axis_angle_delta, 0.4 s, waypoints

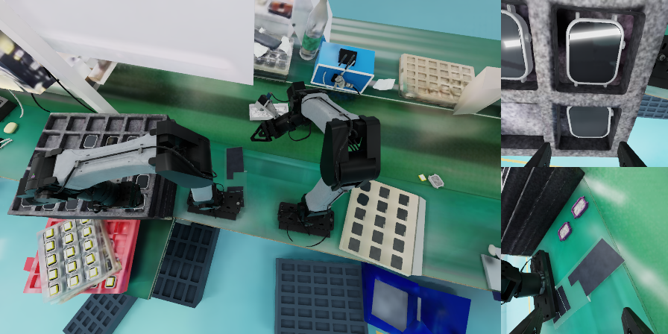R 235 50 130, -24 77 -60, 67 -31 -67, 68. L -72 381 179, -1 -2 -100, 22 -98 2, 58. Camera -120 14 765, 34 6 -94, 17 -98 0

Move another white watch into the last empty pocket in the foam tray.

right position: 0.1 0.0 -0.2; rotation: -0.77 -0.08 -0.63 0.3; gripper: 6.8
left position: -0.2 -0.2 -0.7; rotation: 0.64 -0.03 -0.77 0.7; gripper: 4.4
